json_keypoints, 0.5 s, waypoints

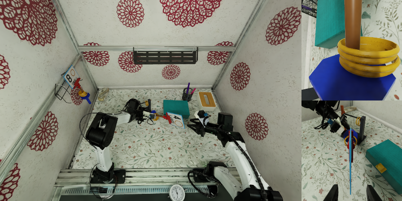R 245 -193 219, 52 75 -40, 82 -57 -2, 37. L 406 63 82, 42 -67 -62, -75 13 -65, 19. Camera -127 54 885, 64 -1 -77, -1 -100 0
{"right": {"points": [182.9, -283.2, 267.6, 221.3, -176.2, 219.7, 268.4, -209.1, 218.3]}, "left": {"points": [356.2, 142.6, 155.9, 391.5, 65.1, 69.1, 420.7, 60.0, 94.3]}}

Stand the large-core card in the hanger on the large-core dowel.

{"right": {"points": [182.5, -282.8, 269.6, 219.6, -174.9, 222.4, 267.7, -207.6, 221.2]}, "left": {"points": [271.4, 224.9, 179.6, 360.6, 158.7, 132.9, 372.1, 167.8, 146.4]}}
